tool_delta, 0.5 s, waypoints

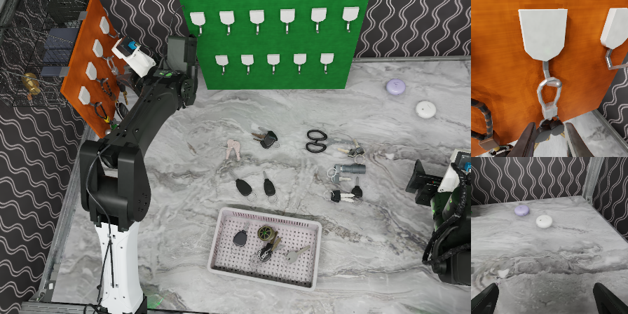R 366 781 343, 22 33 92, 97 4 -25, 90. L -340 657 573, -90 19 40, 41 0 91, 28. Camera 868, -10 89 45, 99 11 0

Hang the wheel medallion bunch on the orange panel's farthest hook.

R500500500 L505454418493494505501
